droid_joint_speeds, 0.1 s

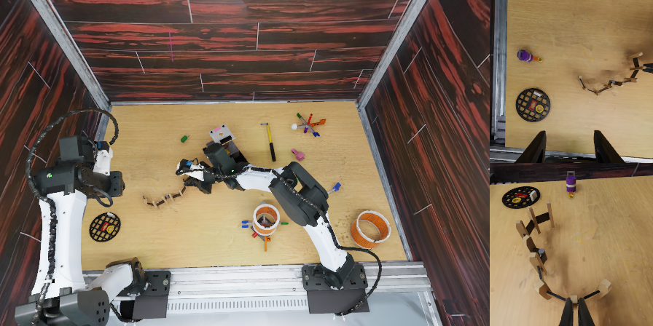R joints 47 128 83 8 -36 -22, 318 171 68, 2 86 -50, 100 -4 -3, 5. L joints 11 64 71 -75 2 6, 231 343 230, 37 3 -93, 7 -100 -1, 46. Camera -108 -8 936, 50 -3 -86, -3 -100 1

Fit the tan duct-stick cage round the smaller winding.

[0.33, -0.47, 0.31, -1.01, 0.49, 0.49, 1.00, 0.00, 0.00, 0.00, 0.00, 0.00, 0.00, 0.49]
